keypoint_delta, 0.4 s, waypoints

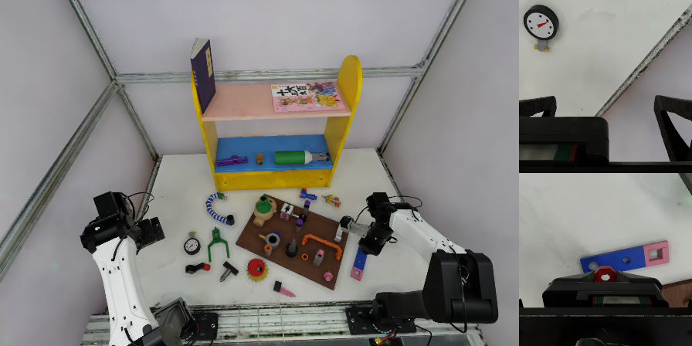R 366 819 341, 1 100 0, -66 0 -76, 27. L -362 661 304, -23 91 34, -87 -3 -50, 93. Camera 877, -1 76 65, 100 2 0

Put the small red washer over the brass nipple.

R456451530498500487498501522 L500500500500500500500500500
